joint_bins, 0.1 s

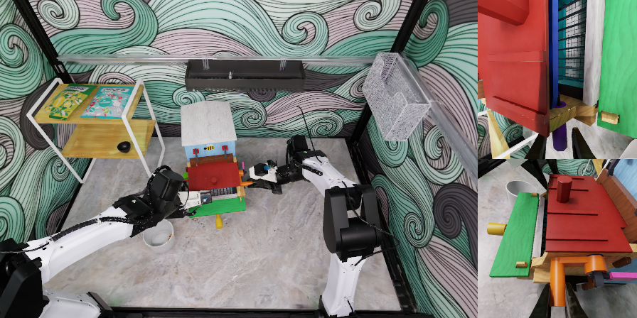R joints 9 113 83 -43 -61 -89, 384 -98 165, 2 89 -45, 94 13 31, 13. L joints -35 81 54 -19 -17 59, 342 116 163, 71 -15 -69, -70 -10 -71, 26. Camera -124 -68 885, 65 1 -76, 1 -100 0

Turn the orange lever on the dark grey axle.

128 128 128 128 128 128 0 127 126 128 126 127 127 73
